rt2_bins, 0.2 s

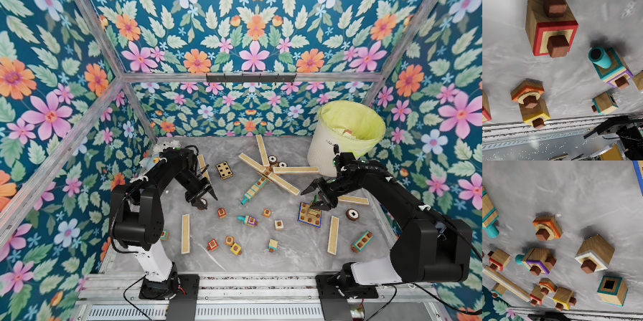R 267 -200 157, 1 63 -78, -69 -56 -46, 58. L 269 181 133, -28 -54 -79, 54 -77 33, 50. Camera -46 62 799, 62 0 -78, 0 -100 0

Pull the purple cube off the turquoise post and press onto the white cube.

0 126 152 125 106 94 188 93 128 128 128 128 128 128 111
